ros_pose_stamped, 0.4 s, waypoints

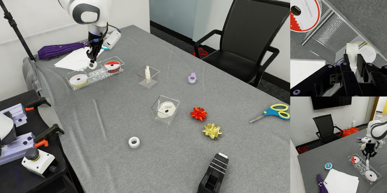R 504 141 133, -25 25 -94, -78 -63 4, 20. Camera 261 -722 632, 40 62 -68, 81 -58 -5
pose: {position: {x: 0.5045, y: 0.1408, z: 0.1327}, orientation: {x: -0.887, y: 0.427, z: 0.168, w: 0.060}}
gripper: {position: 0.0197}

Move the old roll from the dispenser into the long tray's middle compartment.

pose: {position: {x: 0.5367, y: 0.1453, z: 0.1264}, orientation: {x: -0.891, y: 0.419, z: 0.157, w: 0.073}}
gripper: {position: 0.0000}
